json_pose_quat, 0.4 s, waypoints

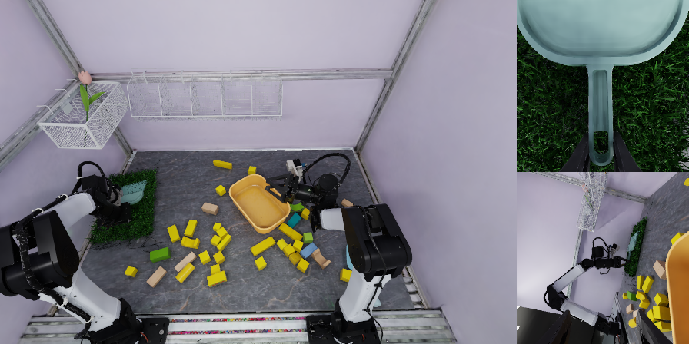R 382 -103 199, 26 97 5, 22 -1 -97, 59. L 352 440 33, 28 7 -96, 27 -96 1, 20. Camera -53 -63 790, 64 -1 -77, -2 -100 -1
{"right": {"position": [0.382, -0.103, 0.199], "rotation": [0.705, -0.688, 0.014, -0.172], "gripper": 0.059}, "left": {"position": [0.352, 0.440, 0.033], "rotation": [0.016, -0.980, -0.135, -0.143], "gripper": 0.020}}

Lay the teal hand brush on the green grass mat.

{"right": {"position": [0.382, -0.102, 0.199], "rotation": [0.703, -0.690, 0.012, -0.173], "gripper": 0.060}, "left": {"position": [0.354, 0.439, 0.034], "rotation": [0.012, -0.980, -0.133, -0.150], "gripper": 0.059}}
